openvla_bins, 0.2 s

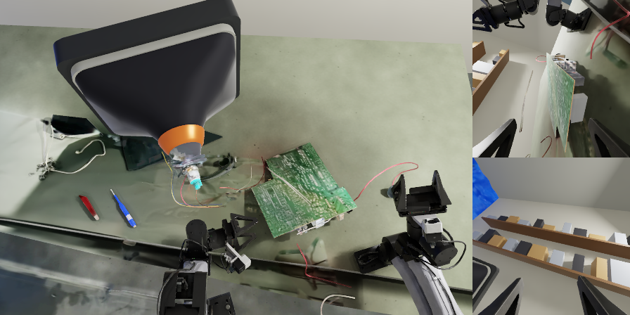R 415 48 767, -31 -75 -59, 94 -16 -29, 65. L 50 218 1029, 96 -21 20, -2 65 76, 88. Camera 1156, 0 -35 -94

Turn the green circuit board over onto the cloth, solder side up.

128 128 128 128 128 128 183 128 128 128 128 128 128 246
